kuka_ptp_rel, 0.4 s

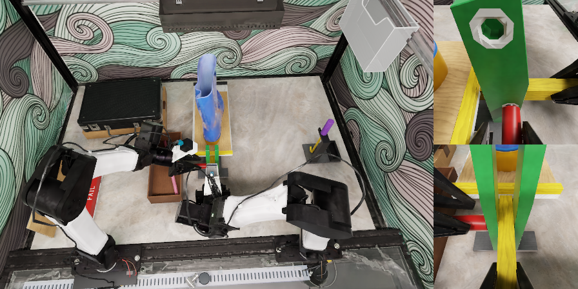R joints 77 100 49 -20 59 67, 209 -24 83, 88 -3 -47, -3 -100 1, 16. L joints -26 100 46 2 55 47, 273 25 91, -1 -90 -44, -100 2 0, 31. Camera -124 -23 853, 52 -2 -85, -5 -100 -1

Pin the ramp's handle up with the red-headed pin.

R: GRIP(0.0)
L: PTP_REL {A1 0.06, A2 0.02, A3 -0.27, A4 0.43, A5 0.10, A6 0.09}
L: GRIP(30.2)
